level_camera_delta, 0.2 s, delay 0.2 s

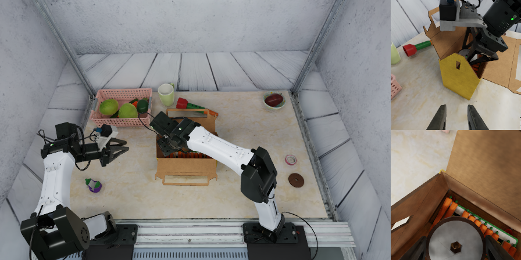R -106 772 448, -22 89 41, 86 -2 52, 65. L -270 702 399, 80 43 42, 47 -3 -88, 26. Camera 950, -1 83 55, 100 2 0

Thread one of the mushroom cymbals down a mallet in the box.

R500516498500499500460 L500500500500500500501
